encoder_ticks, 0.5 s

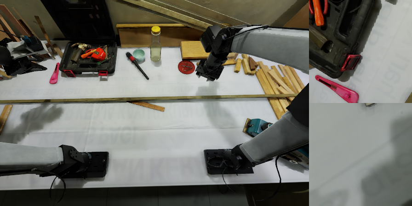R joints 13 111 82 -56 11 45, 377 -254 81, 12 -16 -98, -54 -84 7, 40. L joints 30 99 90 -61 20 96, 369 459 204, 45 -13 -88, -84 -38 -38, 35. Camera 63 10 539, 36 -1 -93, -2 -100 0
2196,3316,2984,1410,2168,2557,40,2394,3174,3070,1359,2278,3137,35

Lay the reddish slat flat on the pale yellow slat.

2246,3207,2877,1474,2087,2289,41,2394,3174,3070,1359,2278,3137,36
